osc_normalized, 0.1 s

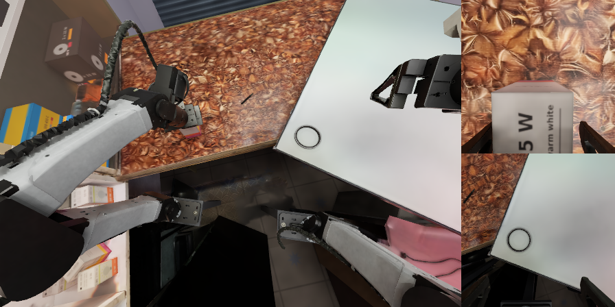R 276 -285 315, 46 -1 -89, -2 -100 0, 93. L 309 216 99, 37 13 -92, 32 -95 -1, 85. Camera 65 -6 567, 28 10 -95, 12 -99 -7

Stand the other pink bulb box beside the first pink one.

[0.000, 0.000, 0.000, 0.000, 0.000, 0.000, -1.00, -0.089, 0.028, 0.079, -0.082, 0.007, 0.038, -0.84]
